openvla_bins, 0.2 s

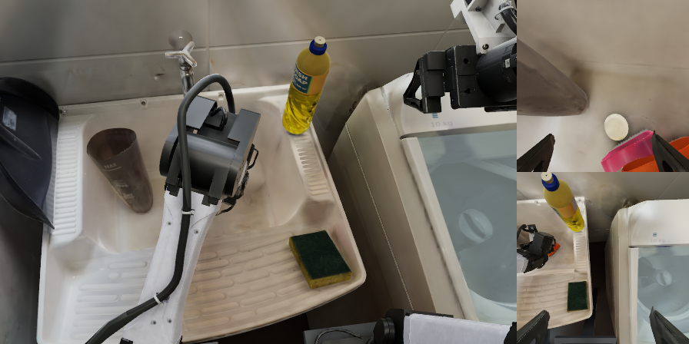R 237 -97 480, -14 3 99, 99 -8 14, 92. L -174 33 912, -65 2 76, 75 -8 65, 91. Camera 902, 11 -51 -86

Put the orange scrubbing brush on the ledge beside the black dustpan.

128 128 128 128 128 128 255 135 133 128 108 142 142 255
